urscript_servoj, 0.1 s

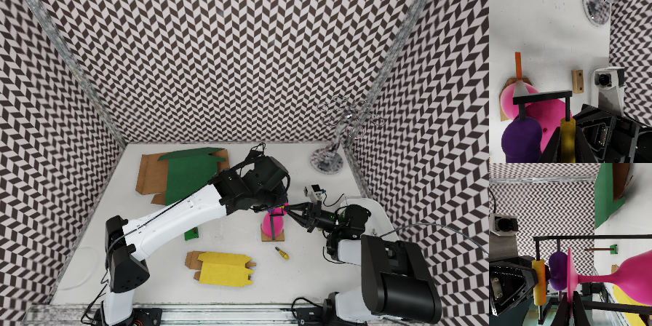R joints -11 88 19 77 -83 97, 276 -185 179, 31 95 1, 1 1 -100, 5. L joints -59 118 118 -49 -2 -66, 293 -157 219, 35 -54 -76, 2 -81 59, 14. Camera -42 -53 797, 64 0 -77, 0 -100 -1
servoj([-0.1890, 1.5432, 0.3283, 1.3491, -1.4401, 1.6934]) # right
rq_move(241) # right
servoj([-1.0293, 2.0640, 2.0524, -0.8486, -0.0291, -1.1447]) # left
rq_move(217) # left

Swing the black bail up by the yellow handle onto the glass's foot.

servoj([-0.1858, 1.5772, 0.3084, 1.3340, -1.4547, 1.7154]) # right
rq_move(255) # right
servoj([-1.0417, 2.1054, 2.0766, -0.7855, -0.0101, -1.1659]) # left
rq_move(228) # left
